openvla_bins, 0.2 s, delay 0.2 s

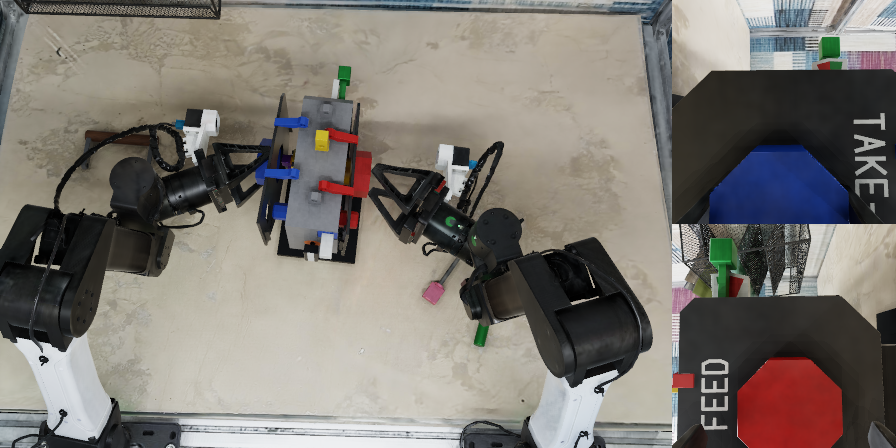R 65 -56 933, -83 -54 16, -1 30 95, 93. L -104 -88 939, 93 -34 11, 1 -29 -96, 62. Camera 1002, 1 -30 -95

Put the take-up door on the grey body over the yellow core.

128 128 128 128 128 128 255 130 128 128 128 128 128 57
